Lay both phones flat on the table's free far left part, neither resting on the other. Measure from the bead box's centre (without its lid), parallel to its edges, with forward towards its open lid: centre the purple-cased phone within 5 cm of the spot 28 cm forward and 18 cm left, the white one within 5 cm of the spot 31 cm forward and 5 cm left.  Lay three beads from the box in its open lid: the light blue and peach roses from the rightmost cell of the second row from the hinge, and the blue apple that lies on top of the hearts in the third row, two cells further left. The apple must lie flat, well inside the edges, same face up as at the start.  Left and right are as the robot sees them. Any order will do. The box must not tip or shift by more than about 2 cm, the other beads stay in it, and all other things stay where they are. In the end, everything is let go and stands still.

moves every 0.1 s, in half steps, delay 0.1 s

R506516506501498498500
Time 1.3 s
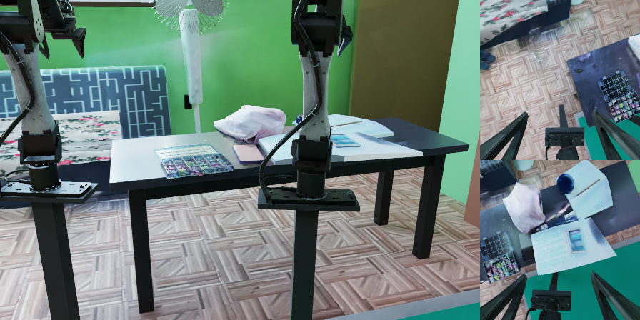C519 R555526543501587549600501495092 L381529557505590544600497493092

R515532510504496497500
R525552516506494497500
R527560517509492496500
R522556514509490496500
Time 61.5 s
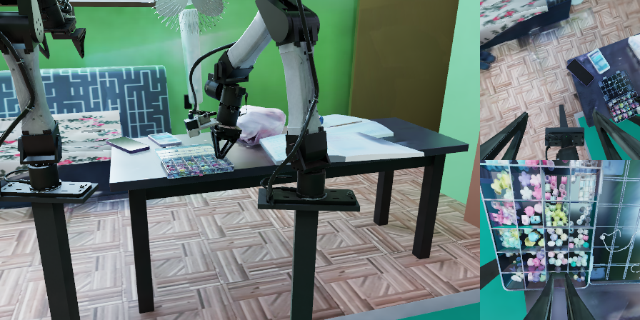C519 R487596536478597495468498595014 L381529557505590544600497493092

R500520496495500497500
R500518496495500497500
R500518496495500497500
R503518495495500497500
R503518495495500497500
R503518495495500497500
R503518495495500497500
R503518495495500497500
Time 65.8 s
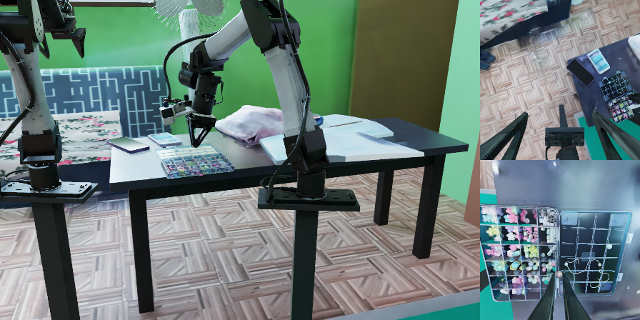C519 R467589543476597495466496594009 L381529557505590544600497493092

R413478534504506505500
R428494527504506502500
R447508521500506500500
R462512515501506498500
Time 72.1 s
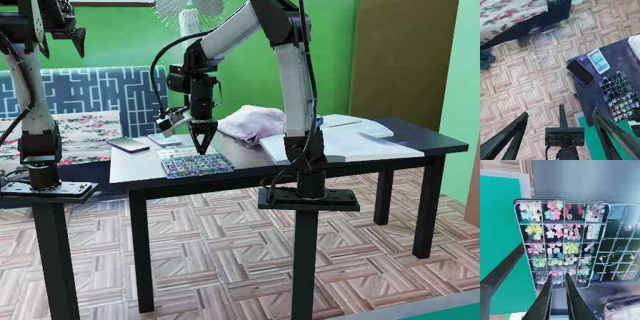C519 R476589525494600505468494595017 L381529557505590544600497493092

R511516492496500495500
R511516492
R510510494
R510504494
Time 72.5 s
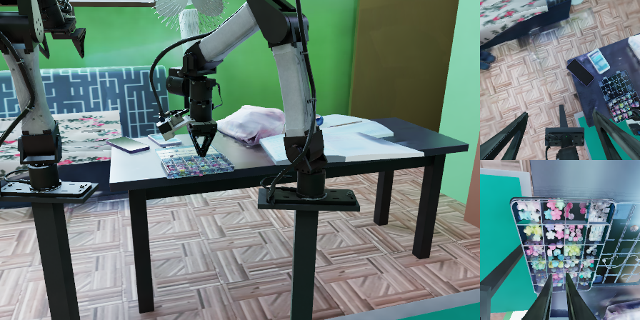C519 R476590525496600503468496595017 L381529557505590544600497493092

R509502496
R510502494
R510502494
R509502496
R510502494
R510502494
R510502494
R509502496
R509502496
R507502495
R509502496
R509502496
R507502495
R508502493
R510502494
R510502494
R507502495
R507502495
R507502495
R507502495
R507502495
R507502495
R507500495
R505498498
R503494499
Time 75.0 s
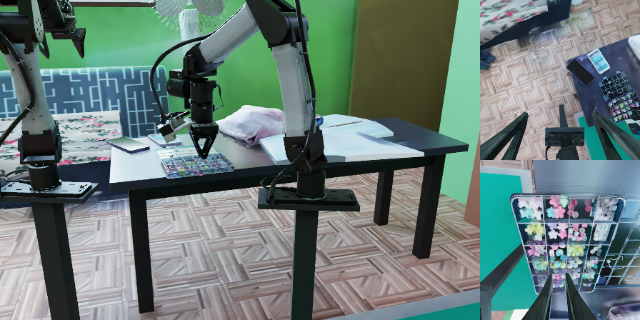C519 R477591524497600502468497595017 L381529557505590544600497493092

R502494501
R500494500
R501500498
R501506498498500499500
R502510496496500498500
R500514496495500497500
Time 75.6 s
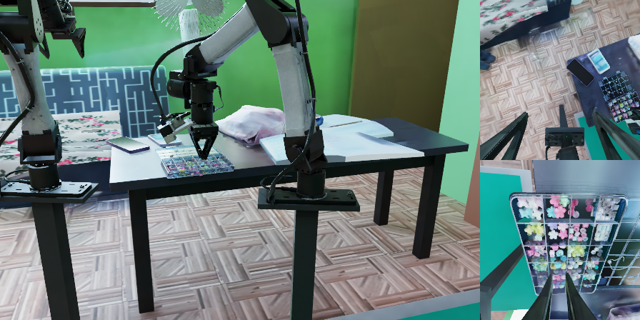C519 R477592524497600502468497595017 L381529557505590544600497493092

R500518496496500495500
R499516497495500497500
R498516499
R498516499496500498500
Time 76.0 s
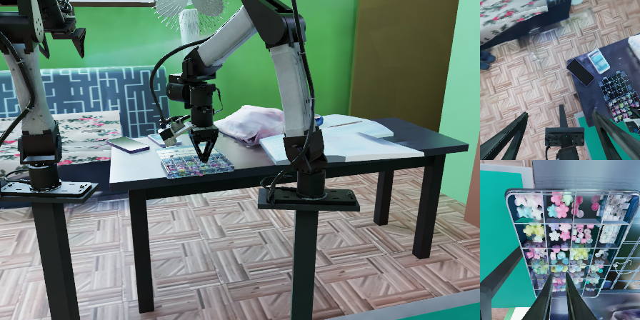C519 R477594524499600501468499595017 L381529557505590544600497493092

R499518497
R502520496494500494500
R502518496496500495500
R499514497
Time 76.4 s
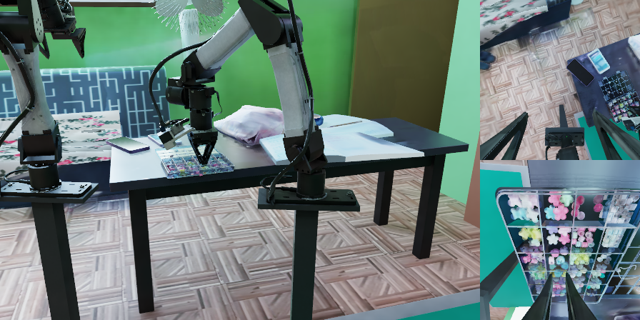C519 R477597524501600499468501595017 L381529557505590544600497493092

R498506499
R498506499
R498506499
R498506499
R498506499
R498504499
R498504499
R498504499
R498504499
R498504499
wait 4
R498502499498500499495
R498502499498500499495
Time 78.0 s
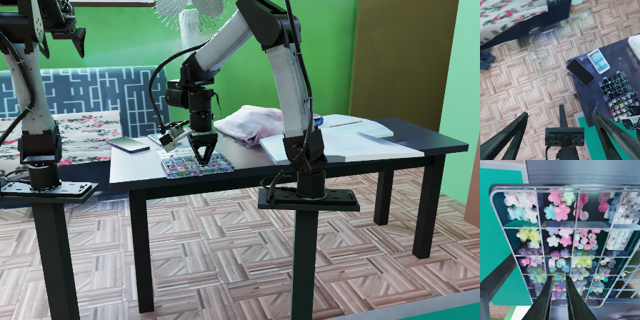C519 R477597524501600499468501595015 L381529557505590544600497493092

R499502497498500499495
R499502497498500499495
R499502497498500499495
R499502497498500499495
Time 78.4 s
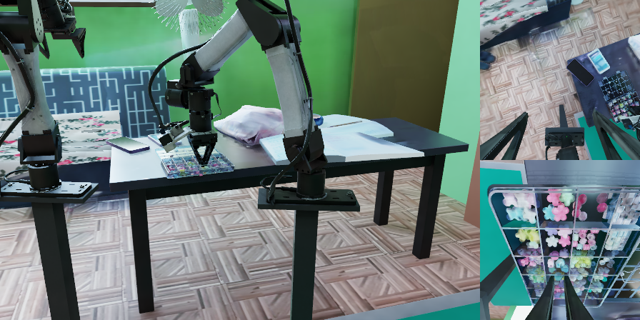C519 R477597524501600499468501595012 L381529557505590544600497493092

R499502497498500499507
hold
hold
hold
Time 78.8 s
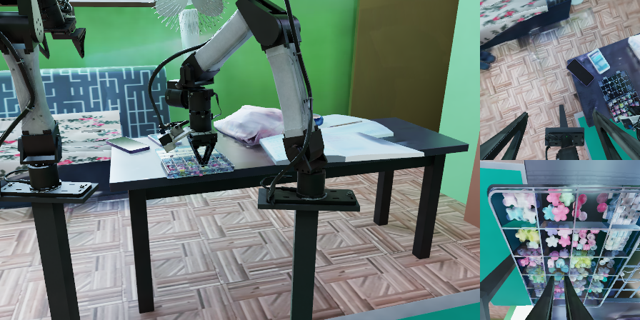C519 R477597524501600500468501595012 L381529557505590544600497493092

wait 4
R499498497499500502500
R498492499
R498484499502500505500
R497476501503500506500
R498462499504500509500
R498448499508500511500
R489430512508500511500
R483420523506500510500
R462432552508500511500
R450450573509500512500
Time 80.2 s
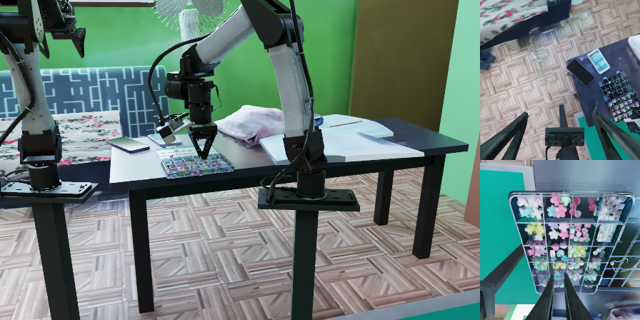C519 R475589526498600501468498595012 L381529557505590544600497493092

R452474583507500508500
R473488561
R472486560
R467478568504496505500
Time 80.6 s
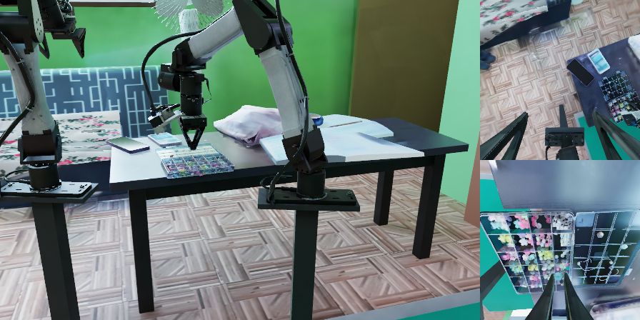C519 R469588536497600502470497595012 L381529557505590544600497493092

R456480583506496506500
R470482566504496505500
R474496556504496502500
R476504551502498501500
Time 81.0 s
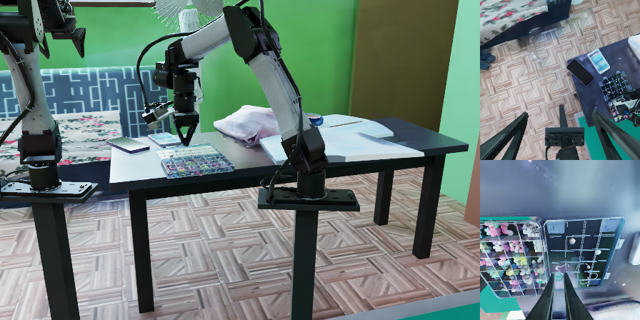C519 R462589546497600503469496595012 L381529557505590544600497493092

R475508553500498500500
R491514536
R497512526500498500500
R500508516
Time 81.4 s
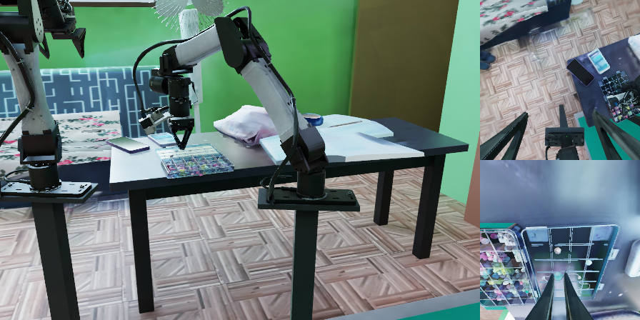C519 R460594551499600501470499595012 L381529557505590544600497493092

R498500515502498501500
R498498515
R498498515502498501500
R498500515
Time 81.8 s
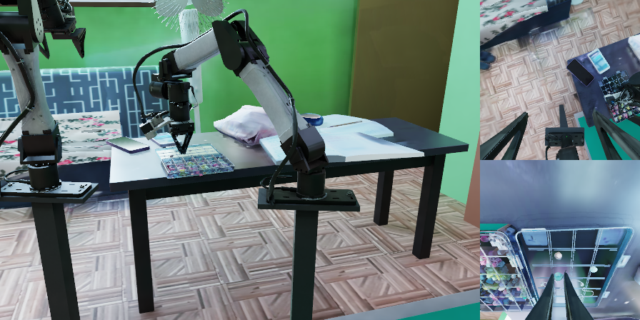C519 R460597551501600499469501595012 L381529557505590544600497493092

R498502517502498501500
R498502515
R498498515
R499498513
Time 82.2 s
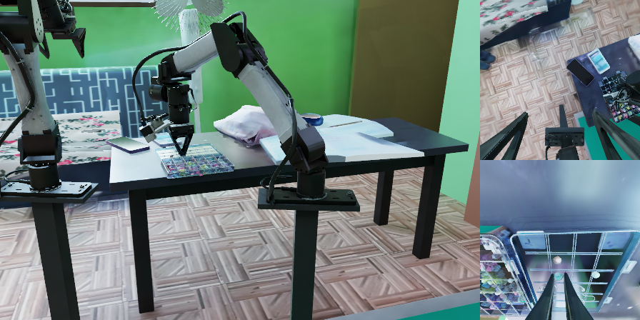C519 R460598551501600499469502595012 L381529557505590544600497493092

R499498513
R499498513
R500498512
R500498512
R500496512
R502498513
R500498512
R500498512
R500498512
R500498512
R502498513
R500496512
R501498510
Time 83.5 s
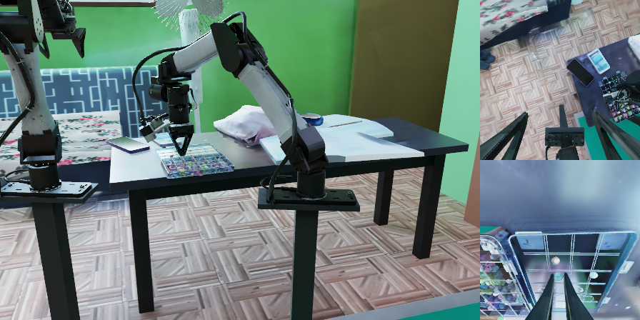C519 R459598551501600499469501595012 L381529557505590544600497493092

R501498510
R502498508
R502496508
R502496508
R502498508
R502498508
R502498508
R502498508
R502498508
R503498506
R503498504
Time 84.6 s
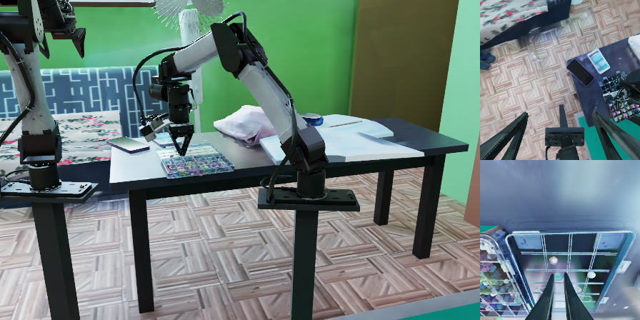C519 R459598552500600499468501595012 L381529557505590544600497493092

R503498504
hold
hold
R502498501498500499514
R502498501498500499514
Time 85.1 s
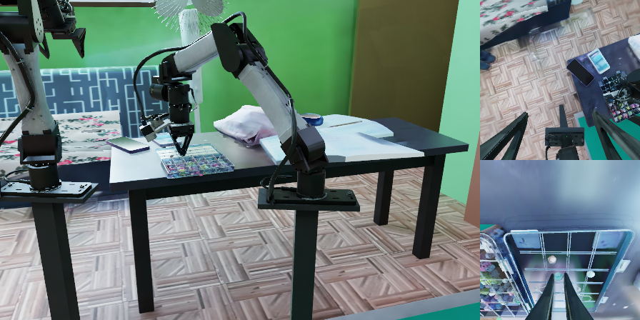C519 R459598553500600500468500595017 L381529557505590544600497493092

R501498498498500499508
R501498498
R502498496
R502498496
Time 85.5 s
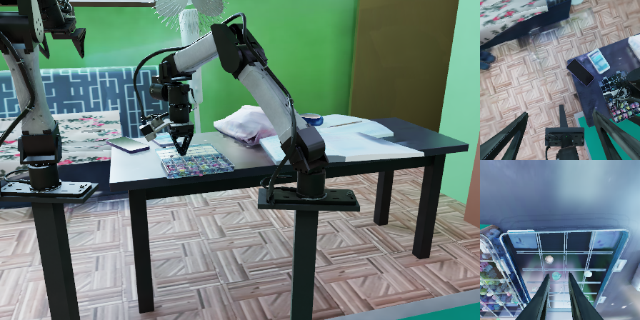C519 R459598553500600500469500595025 L381529557505590544600497493092

R499488497502500501500
R498480499504500502500
R499462497504500505500
R501446498506500506500
R506428494509500509500
R509408489513500514500
R518374480517500519500
R527354472521500521500
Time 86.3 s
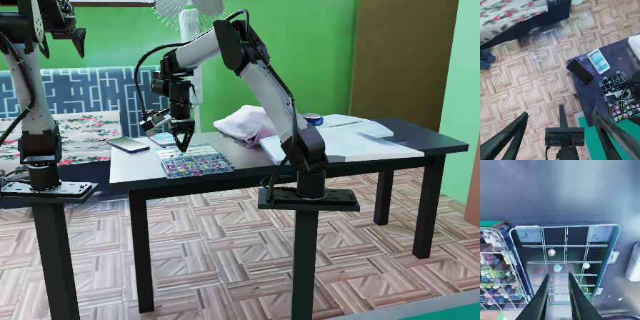C519 R461591552497600503469496595025 L381529557505590544600497493092

R526366473521500521500
R523388474517500519500
R518432480510500510500
R513464484504500505500
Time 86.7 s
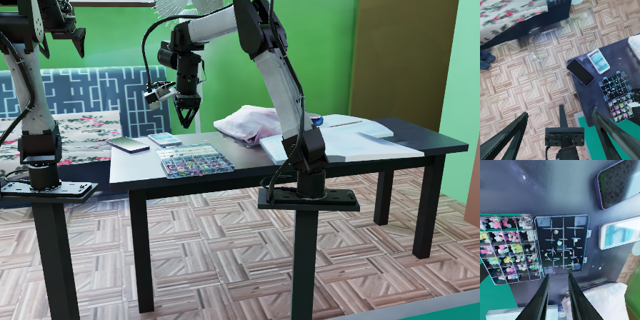C519 R463574550487598512470484594025 L381529557505590544600497493092

R510480485
R509482487
R509482487
R509482487
R509482487
R509482487
R509480487
R509480487
R509480487
R509480487
R509480487
R509480487
R508480490
